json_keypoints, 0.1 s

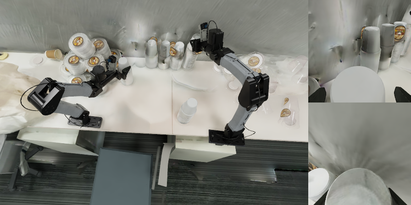R 503 -184 253, 80 40 -45, 44 -90 0, 66. L 324 231 191, 85 -52 -10, -52 -85 0, 91. Camera -272 -4 984, 42 3 -91, 11 -99 2
{"right": {"points": [407.4, -231.4, 306.4, 484.3, -145.1, 252.7, 522.4, -222.0, 252.4]}, "left": {"points": [222.0, 293.5, 202.4, 295.1, 183.9, 190.6, 353.0, 279.0, 191.0]}}

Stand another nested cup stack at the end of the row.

{"right": {"points": [411.2, -227.7, 290.9, 492.6, -154.0, 234.0, 519.0, -207.5, 233.7]}, "left": {"points": [225.3, 293.1, 196.3, 298.0, 183.1, 183.9, 356.4, 278.8, 184.0]}}
